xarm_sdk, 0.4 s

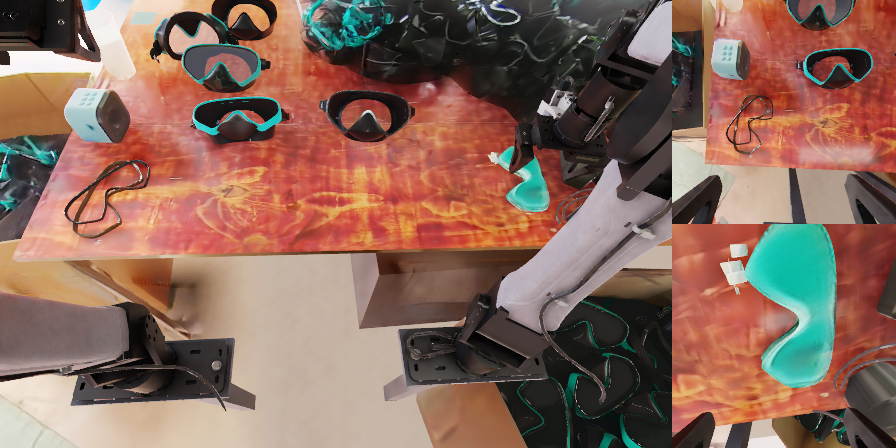R 288 -403 90, 2 0 -100, -19 -98 0, 92. L 281 282 319, 48 1 -88, 3 -100 0, 92. Camera -85 -3 555, 51 -6 -86, -6 -100 3
right.set_servo_cartesian([288.0, -403.1, 90.3, -179.7, -1.3, -11.2])
right.set_gripper_position(850)
left.set_servo_cartesian([281.1, 282.1, 318.9, -179.8, -28.8, 1.3])
left.set_gripper_position(850)

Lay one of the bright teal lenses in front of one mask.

right.set_servo_cartesian([283.2, -410.0, 67.3, -179.6, 0.3, -11.2])
